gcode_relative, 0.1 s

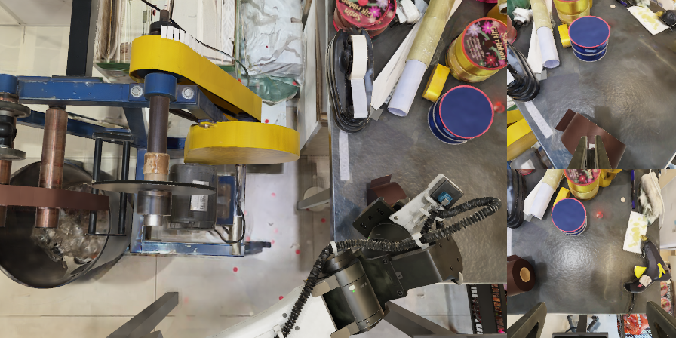R 278 -393 254, 48 -2 -88, 0 -100 2, 94. L 277 -182 137, 54 -50 -68, -68 -74 1, 7. Camera 240 62 831, 14 -1 -99, -1 -100 1

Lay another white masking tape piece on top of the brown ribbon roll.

T2 G91 G1 X0.1 Y-0.9 Z-1.1 A0.0 B0.0 C0.0 S4.4
